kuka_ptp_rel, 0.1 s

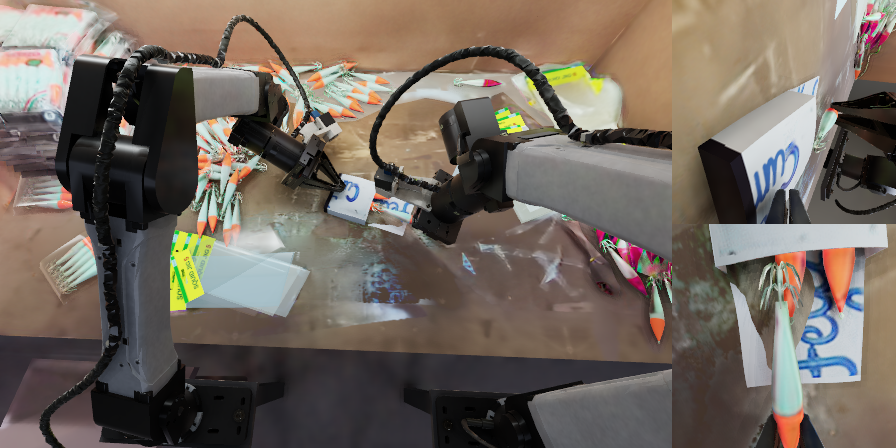R joints 13 97 53 -34 -12 -53, 303 -124 30, 15 25 -96, 92 -40 4, 13. L joints -10 139 98 -66 60 18, 366 19 37, -29 -83 -48, -14 -45 88, 4. Camera 56 -1 549, 42 4 -91, 4 -100 -2

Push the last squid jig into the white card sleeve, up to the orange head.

R: PTP_REL {A1 1.01, A2 0.63, A3 0.82, A4 0.00, A5 0.31, A6 1.16}
R: GRIP(9.7)
L: PTP_REL {A1 0.02, A2 0.03, A3 0.06, A4 -0.06, A5 -0.01, A6 0.04}
L: GRIP(4.4)
